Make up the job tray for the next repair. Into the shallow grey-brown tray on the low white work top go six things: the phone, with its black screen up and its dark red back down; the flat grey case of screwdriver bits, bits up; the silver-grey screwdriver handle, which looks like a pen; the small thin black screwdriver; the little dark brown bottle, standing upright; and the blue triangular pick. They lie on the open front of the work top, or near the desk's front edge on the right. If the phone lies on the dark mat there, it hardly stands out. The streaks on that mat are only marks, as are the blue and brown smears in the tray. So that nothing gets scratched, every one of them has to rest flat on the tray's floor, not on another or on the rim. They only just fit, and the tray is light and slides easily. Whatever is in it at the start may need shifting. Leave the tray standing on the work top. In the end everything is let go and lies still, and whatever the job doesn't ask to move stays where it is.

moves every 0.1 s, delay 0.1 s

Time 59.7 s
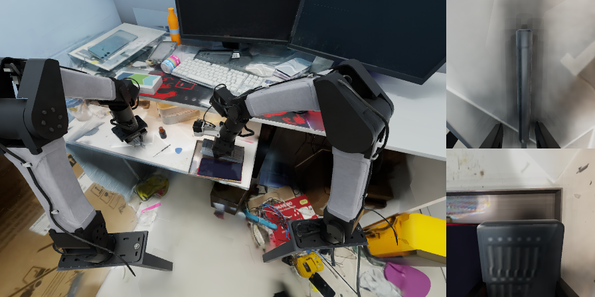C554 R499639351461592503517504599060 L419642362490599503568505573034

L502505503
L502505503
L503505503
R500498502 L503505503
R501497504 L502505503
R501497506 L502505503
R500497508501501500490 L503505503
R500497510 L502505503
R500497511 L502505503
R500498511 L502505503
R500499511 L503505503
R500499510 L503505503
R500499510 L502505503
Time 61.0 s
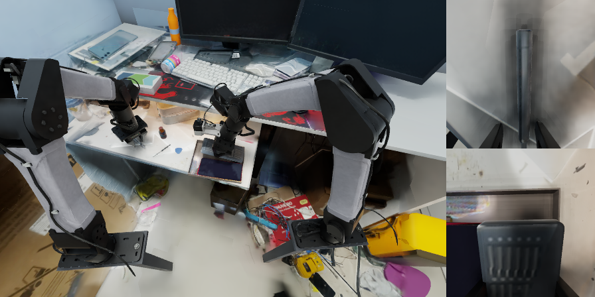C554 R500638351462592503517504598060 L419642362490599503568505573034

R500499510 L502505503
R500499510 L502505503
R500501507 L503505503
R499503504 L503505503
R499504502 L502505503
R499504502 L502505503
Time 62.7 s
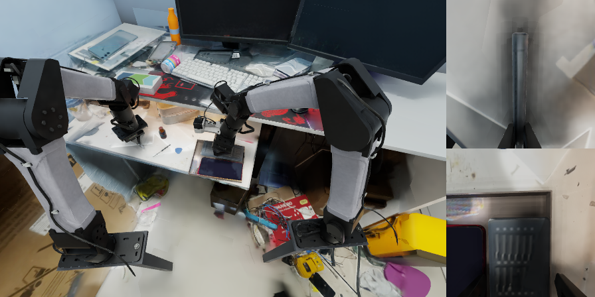C554 R499637354461592504517503598070 L419642363490599505568503573009

R502496497 L502502500500502499491
R501490496 L502502500500502499491
R501481493 L502496501
R502474488 L502491501
R510466480498504499500 L502486501
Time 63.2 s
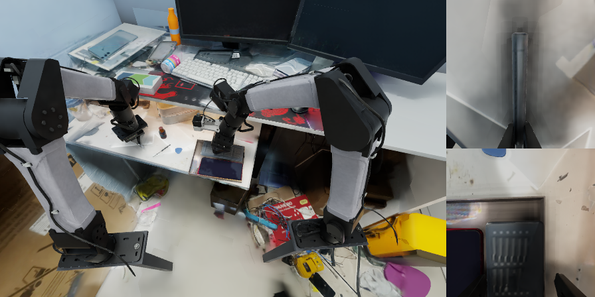C554 R499636355461592505518502598070 L419642363490599505568503573009

R516457473499508500500 L502482501
R515457473499508501500 L502480501
R519460468498509500500 L507476495501507499491
R524469465496511498500 L511471490502513499491
R529472462495512497500 L515467485502517498491
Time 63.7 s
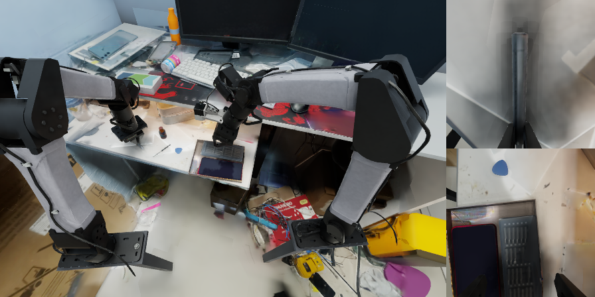C554 R502620351458590511527500596070 L419641361490599502570506571009

R533470465495513498504 L518463479502520497491
R537468470496515499500 L522463476501522497491
R537473474496515498500 L524468476500522497491
R542477478495516498500 L525470474500523496491
R546480483495518498500 L525471473499524496491
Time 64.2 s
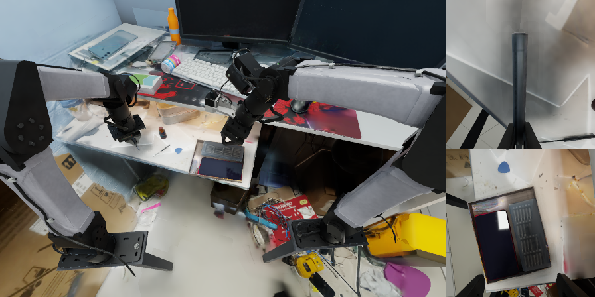C554 R510606344457589517541502591073 L424632354490599504584506554009

R544487486495516497500 L523473476499521496491
R546487488496516498505 L525474478500523496491
R547488489496517498505 L527477478499525496491
R541492489496514498500 L524480480499521496491
R541491491496514498500 L526481482499522496491
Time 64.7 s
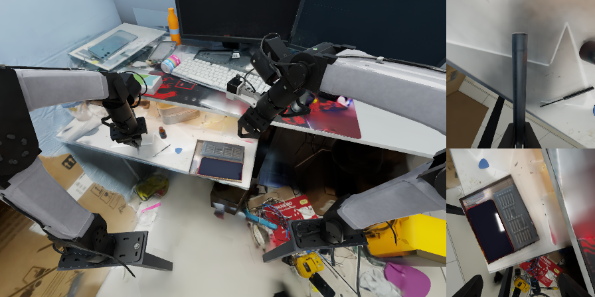C554 R524598345461588526559503581077 L431627348492600503595506531009

R543492492496515499500 L528483482499525496491
R547490494496517499500 L533484481499528496491
R547486494498517500500 L535485482499530496491
R544486493498516500505 L535486483499530496491
R541485494498515500505 L534487484498530496491
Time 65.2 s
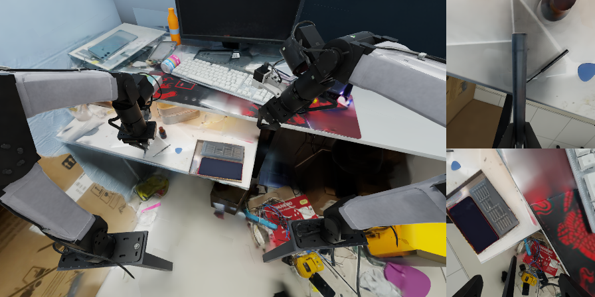C554 R540593348466588532574504567080 L441626344493600502600507501009

R538485494499514500500 L534487486498530496491
R535482495500513501500 L534487487498530496491
R532481495501512501500 L535487490499530496491
R530480495501511501500 L536487492499530496491
R526482494501510501500 L537489495498530496491
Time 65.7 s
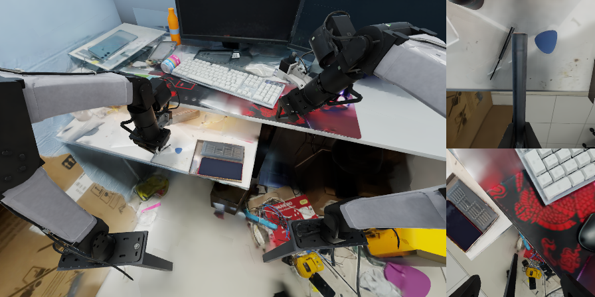C554 R553589351472588537585504553082 L453625340494600501594506466009

R525484493500510501500 L537492495497530497491
R522485492500509501500 L537494495497530498491
R521485492501508501500 L537494493497530498491
R518486492501507501505 L537493495497530498491
R517487492501507501505 L536494496497530498491
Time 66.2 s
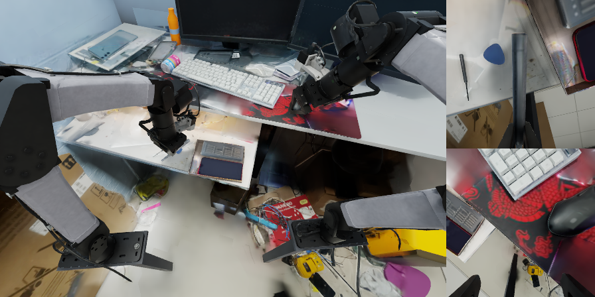C554 R562586353477588541590504542084 L466626339493600500576505436009

R514487492501506501500 L536495498497530499491
R512488491501505501500 L536495497497530499491
R510490491500504501500 L536496498497530500491
R509491490500504501500 L535496499498530500491
R506492490500503501500 L535497500498530501491
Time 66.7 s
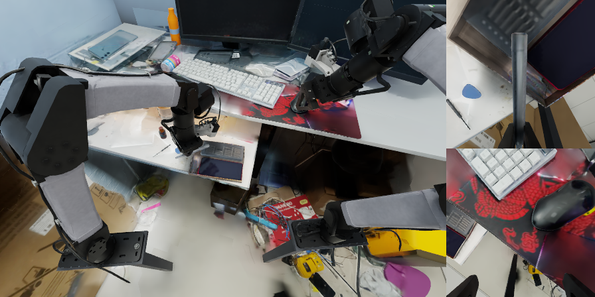C554 R567583354479588543593504537086 L480628340492600500550504413009

R504493490 L534498501498530501491
R502493490 L534498502498531502491
R501493490 L533498502498531502491
R501494490 L531498502499529503491
R501495490 L526497500499526503491
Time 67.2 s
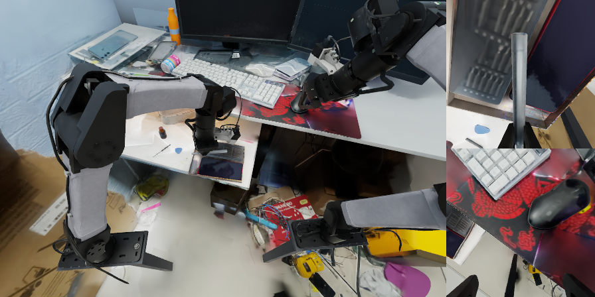C554 R568583354480588543593504536086 L494630342491600501518503402009

R501495492 L521496499499523502491
R500495494 L513495497499517502491
R499497497 L512494497499514502491
L512494496499513502491
L514495497499512501491
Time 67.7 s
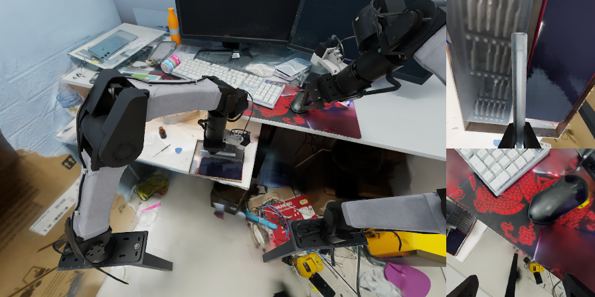C554 R568582352480588543594504535086 L499632344489599504499504400009

L513495495499512501491
L512495496499511501491
L512495496499511501491
L512494496499511501491
L509494495499508501492
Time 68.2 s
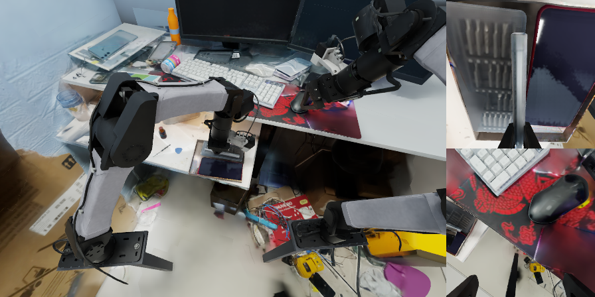C554 R568581352479588543594505535086 L503633344489599505489504401009

L506494494499506501491
L504493494498505501491
L504493494499504501491
L505493494499504500491
L504494494499503500491
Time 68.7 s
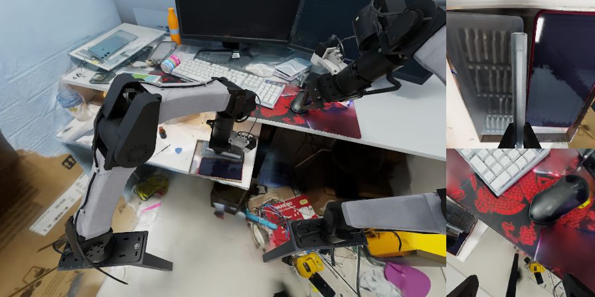C554 R568581352479588543594505535086 L504632344488599505486503401009

L504494494499503500492
L503495496
L502497498
L501498499
hold
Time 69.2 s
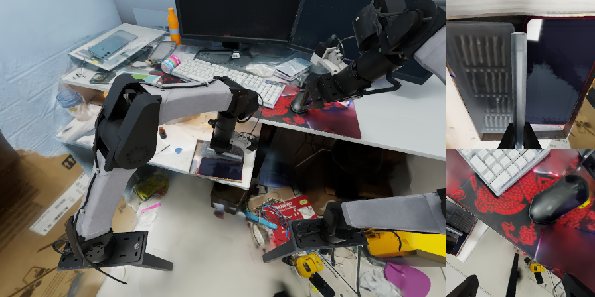C554 R568581352479588543594505535086 L505631343488599505483503401009

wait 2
L500502501
L499504502500500501491
L499506502
L500508502
L500509502
L500510502
L500511502
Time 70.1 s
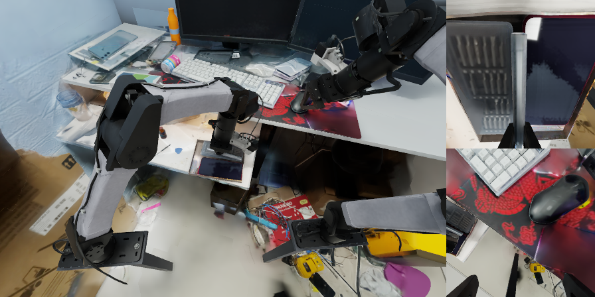C554 R568581352479588543594505535086 L504632342487599504483502401009

L500513502
L500515502
L500518502
L499520501
L499520501
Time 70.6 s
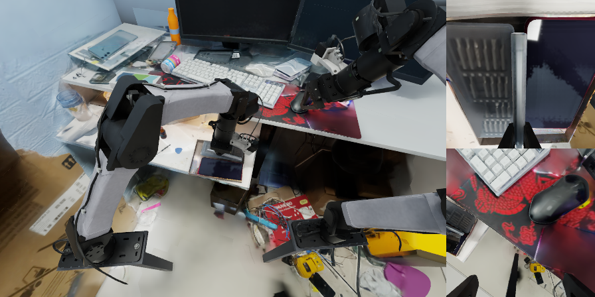C554 R568581352479588543594505535086 L505634343487599504483502401009

L499516501
L499513501
L499511501
L499511500
L498511500
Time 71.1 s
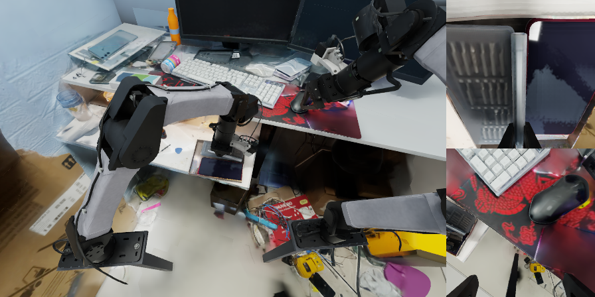C554 R568581352479588543594505535086 L505635343488599504483502402009

L498511500
L499509500
L500505501
L500502501
hold
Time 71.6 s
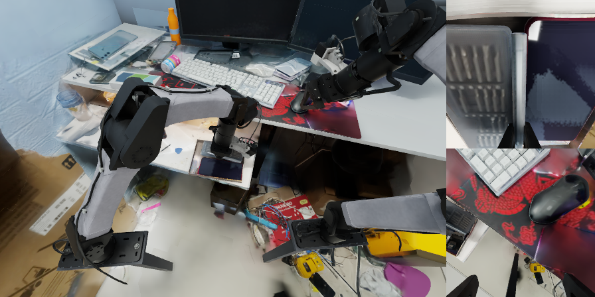C554 R568581352479588543594505535086 L505638343487599504483502402009

hold
L500501501500499500514
L500501501500499500509
L500500501500499500507
hold
hold
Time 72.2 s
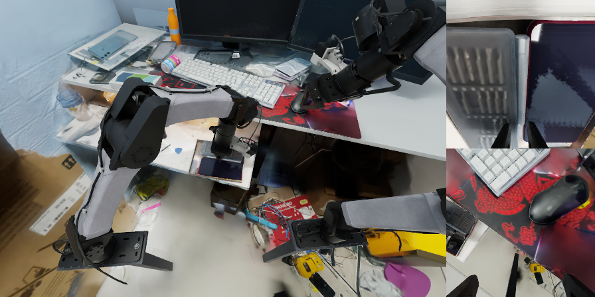C554 R568581352479588544594505535086 L505638343488599505483502402018

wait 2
L499499499
hold
L499492499
L499486499
L505486495
L512487492
L517489489
L519493485
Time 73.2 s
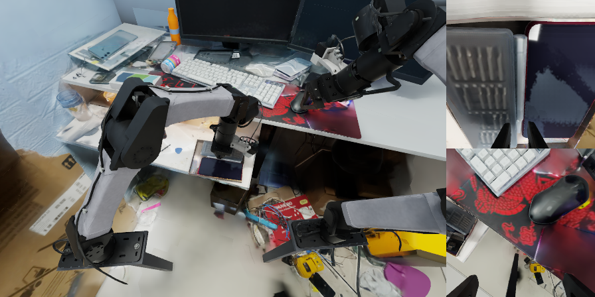C554 R568581352479588544594505535086 L507636342488599504483502402018

L515498487
L510501491
L505503495
L504504498
L504505498
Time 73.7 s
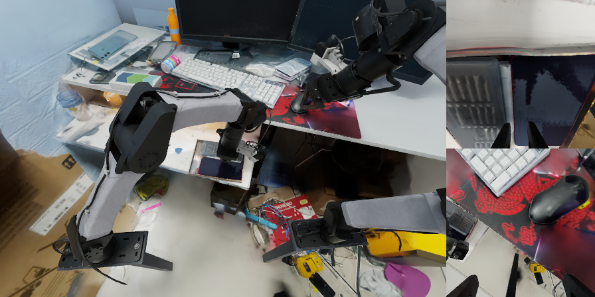C554 R568581352479588544594505535086 L510637339486599504483501402018

L504507498
L504508498
L504510498
L505511498
L505511499
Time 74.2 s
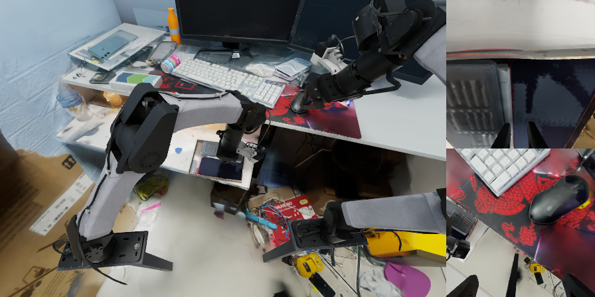C554 R568581352479588544594505535086 L509639339486599504483501401018

L505508499
L505506498
L505506498
L504506498
L504506498
L504506498
L504505499
L504505498
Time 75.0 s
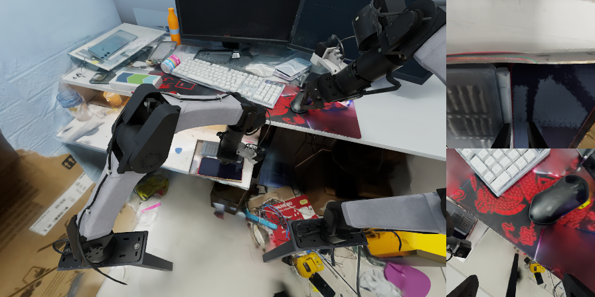C554 R568581352479588544594505535086 L510640339486599504483502401018

L504505498
L504502499
L503499499
L503495499
L502492499
L501489500
L501486500500500500500
L501480500
L501475500
L501472499
L499471498
L499469498
L499468498
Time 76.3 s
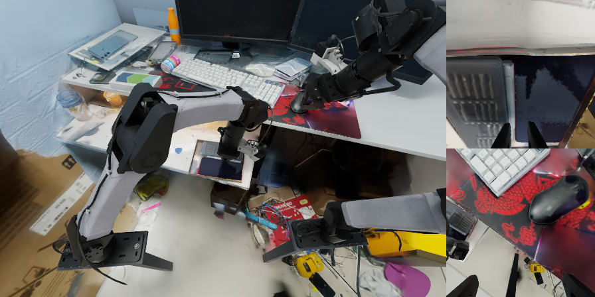C554 R568581352479588544594505535086 L510635339485599504483501401018

L485470503499498494500
L471473507498496488500
L470475506498496487500
L472469517501495482510
L478471520504497479510
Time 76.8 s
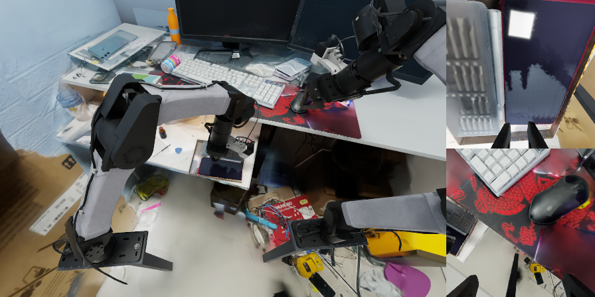C554 R568581352479588544594505535086 L498632340488599498490497401023

L479476515503498480505
L476480517503498483506
L476482520504498484506
L478484517504499486500
L475487517505499489506
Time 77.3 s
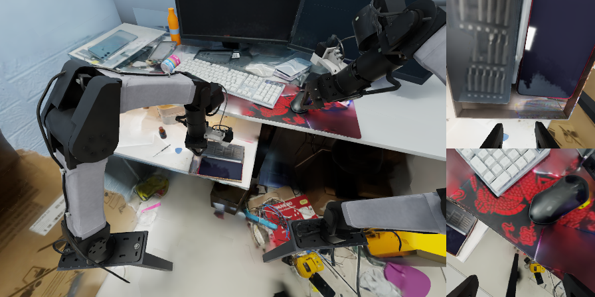C554 R568581352479588544594505535086 L483632345499600496499496400033

L476487517506499492505
L477488516506499494500
L486486513506500494500
L488486513506501496505
L489486512506501497505
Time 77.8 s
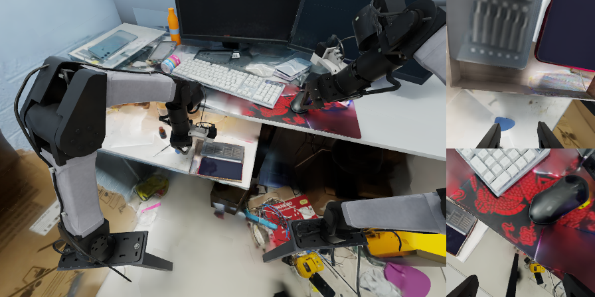C554 R568581352479588544594505535086 L473635349501600496504496400040

L488487512506501498500
L487488511505500499500
L488488510505500499500
L489489510505501500500
L489490509505501500500
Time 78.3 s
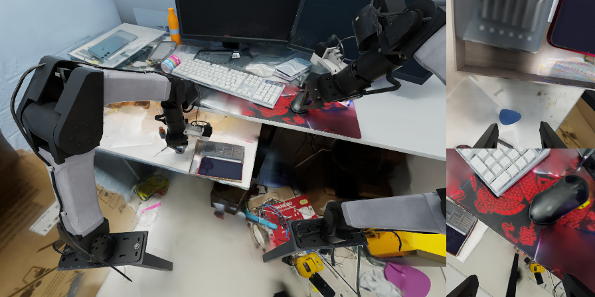C554 R568581352479588544594505535086 L469635351500600497506497400043

L489491508505501500500
L489492508504501500500
L491491508504501500500
L494490508504501500500
L496490507504501499500
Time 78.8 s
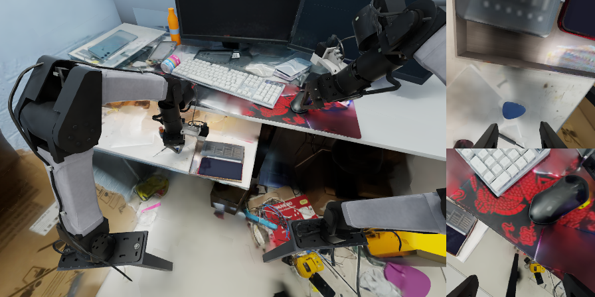C554 R568581352479588544594505535086 L467636352498600497507498400043

L497490506504501499500
L497490506504502499500
L497490506504502499500
L498490505504501499500
L499490504503501498500
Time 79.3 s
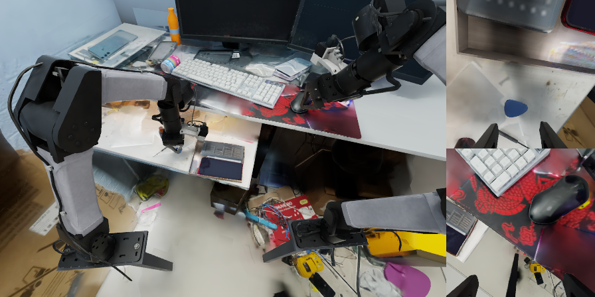C554 R568581352479588544594505535086 L466636352497600498506498400043

L500491503503501498500
L501493502
L501496501
hold
L501502499
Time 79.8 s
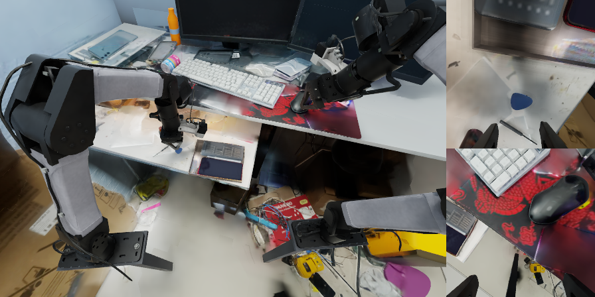C554 R568581352479588544594505535086 L466633354499600501505502400043

L501501499
L501501499
L501501499
L501501499
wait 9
L500508499
L499515498
L498520498
L498520500
L499517503
L500516504
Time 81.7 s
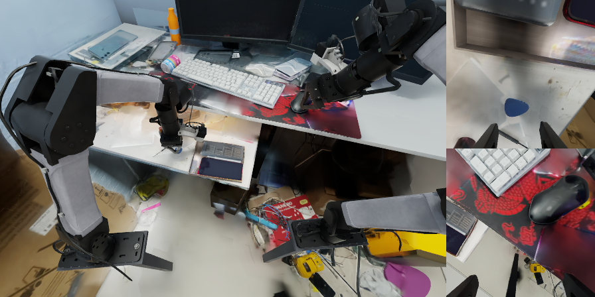C554 R568581352479588544594505535086 L465637352499600501505502400043

L500516504
L499518502
L499520501
L498521500
L498520500
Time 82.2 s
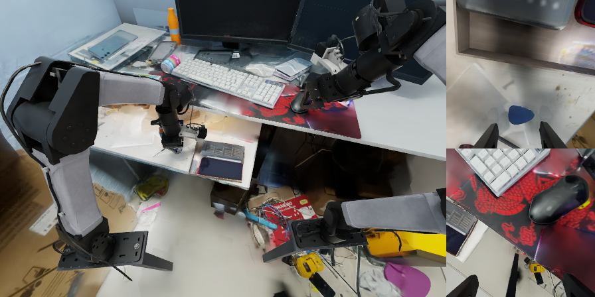C554 R568581352479588544594505535086 L465640353500600503505503400043

L498517500
L498514500
L498513500
L498512499
L498512499497500502500
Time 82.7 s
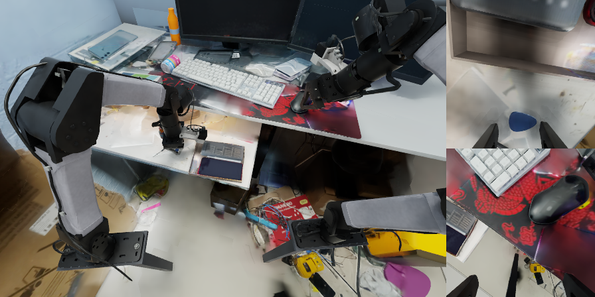C554 R568581352479588544594505535086 L466641354500600504505504400043

L498512498497500502500
L498510499
L499506500
L499506500
L499505500499500501460
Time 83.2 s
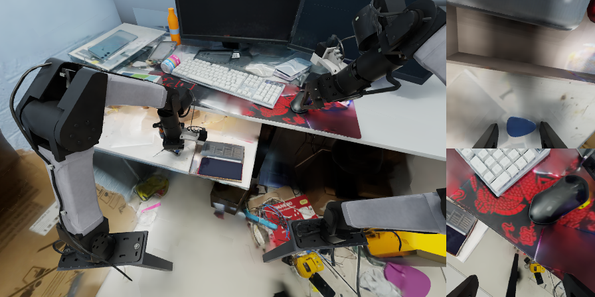C554 R568581352479588544594505535086 L465643353499600502505502400043

L499504500499500501460
L499504502500500501474
L499504502500500501474
L499504502500500501474
L499504502
L499497502
L499491502
L499484502
L499478502
L499472502
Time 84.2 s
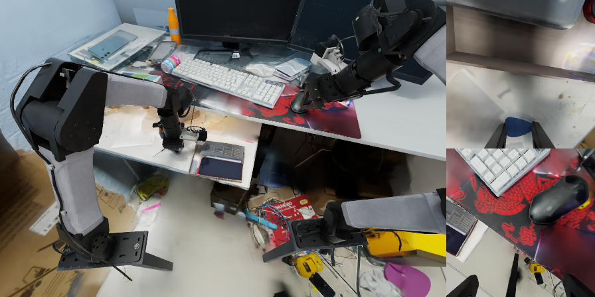C554 R568581352479588544594505535086 L465642353499600501505501400027

L499469501
L498466500
L498464499
L509470490501503500490
L521477481502507500490
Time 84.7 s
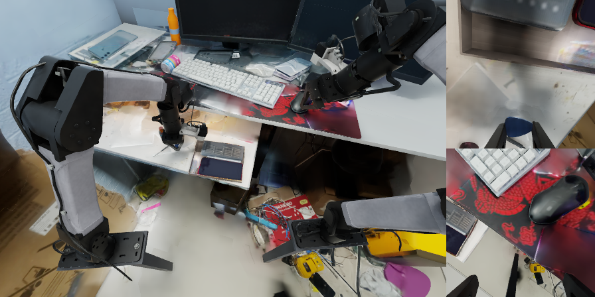C554 R568581352479588544594505535086 L466637353498600499505499400027

L523480481503507500490
L529483476503509500490
L527486476503508500490
L525487479503507500490
L518485487504504500490
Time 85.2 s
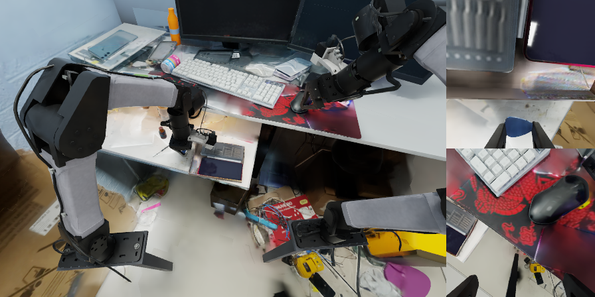C554 R568581352479588544594505535086 L475638344497600497492496400027

L516484491505502499490
L514485492505501499490
L515486492505502499490
L515485492505502499490
L513485494506501499490
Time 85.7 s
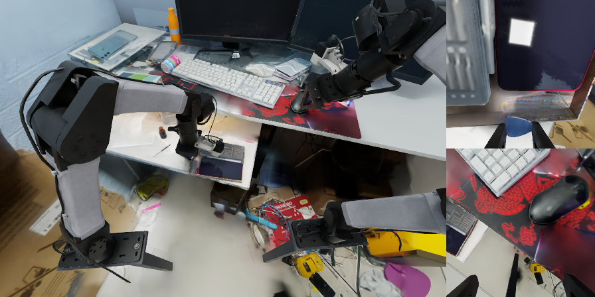C554 R568581352479588544594505535086 L480638341496600497487496401027

L511486495505501499490
L510486495505501499490
L510486495505501499490
L510486495505501499490
L507486496505500499490
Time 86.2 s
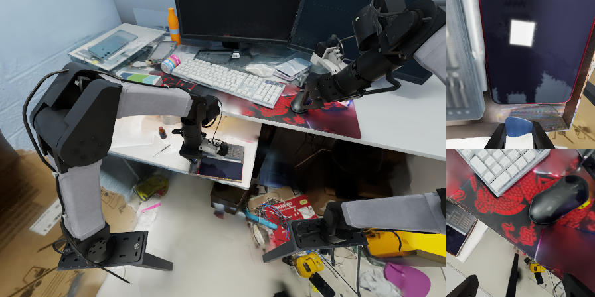C554 R568581352479588544594505535086 L483639339496600498484497401027

L505486498505500499490
L504486499504499499490
L504485500505499499490
L504484500505499499490
L504484500505499499490
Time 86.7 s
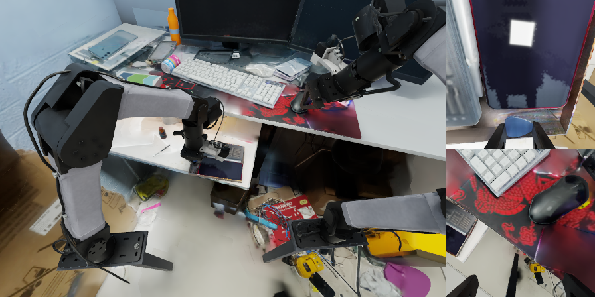C554 R568581352479588544594505535086 L484639338496600498484497401027

L503485501504499499490
L501489501503499500490
L498495501
L498499500
hold
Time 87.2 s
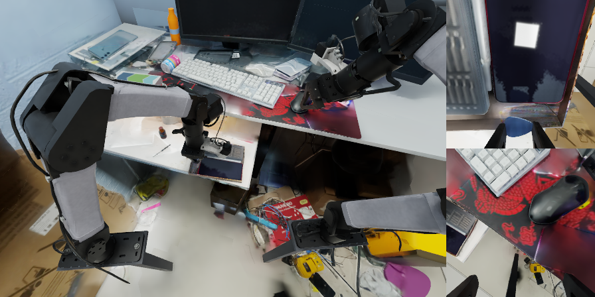C554 R568581352479588544594505535086 L485635338498600502485502401027

hold
hold
hold
hold
hold
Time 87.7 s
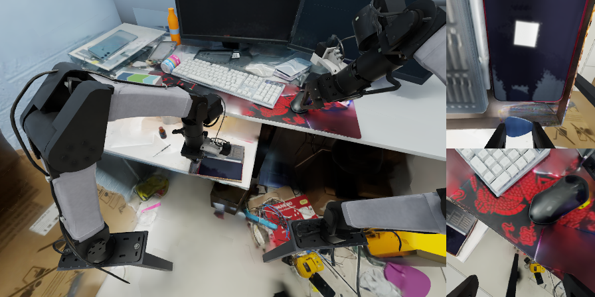C554 R568581352479588544594505535086 L485635338497600501485501401027

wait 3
L502502500501501499490
L502505500502501499490
L501508500
L501511500
L500513501
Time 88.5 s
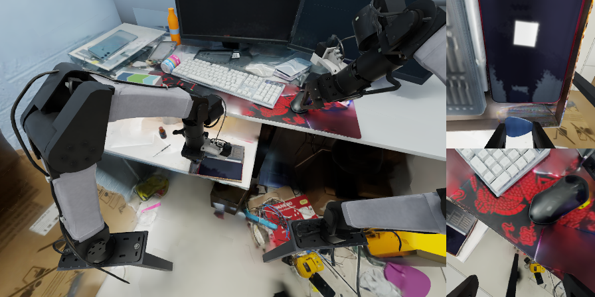C554 R568581352479588544594505535086 L485636337497600501484501401027

L500513501
L501511501
L500510501
L500509501
L499509500
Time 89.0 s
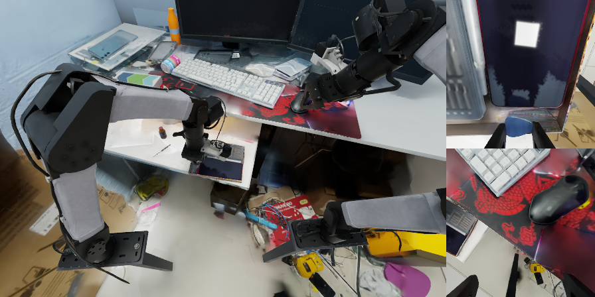C554 R568581352479588544594505535086 L485637338498600502484502401027

L499509500
L499509500
L499508500
L500505501
L500504500
